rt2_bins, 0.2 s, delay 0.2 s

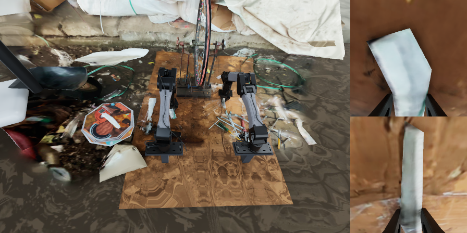R 503 -198 13, 1 -1 -100, -12 -99 1, 27. L 397 219 13, 2 -1 -100, 33 -95 1, 46. Camera -496 191 1057, 62 0 -78, 0 -100 0

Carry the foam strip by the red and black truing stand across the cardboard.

0 128 128 131 128 128 128 193 129 128 139 128 128 128 140
